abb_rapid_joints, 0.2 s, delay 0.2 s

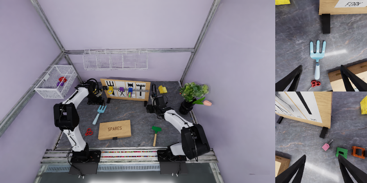R joints 17 80 45 -14 -8 8, 346 -177 103, 58 32 -75, 25 -95 -21, 78. L joints -1 110 90 -64 7 8, 386 271 97, 10 -12 -99, -17 -98 10, 92. Camera -120 -66 886, 63 0 -77, -1 -100 -1
T_ROB_R: MoveAbsJ [16.9,79.8,44.8,-13.8,-8.1,8.5], vmax, fine, tool0;
T_ROB_R: g_MoveTo 77.8;
T_ROB_L: MoveAbsJ [-1.3,110.0,90.1,-63.7,6.8,7.9], vmax, fine, tool0;
T_ROB_L: g_MoveTo 91.9;

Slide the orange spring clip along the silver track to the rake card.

T_ROB_R: MoveAbsJ [13.3,84.7,51.5,-24.5,-6.0,26.2], vmax, fine, tool0;
T_ROB_R: g_MoveTo 77.6;
T_ROB_L: MoveAbsJ [-3.3,114.8,89.5,-64.0,-0.6,11.8], vmax, fine, tool0;
T_ROB_L: g_MoveTo 91.5;
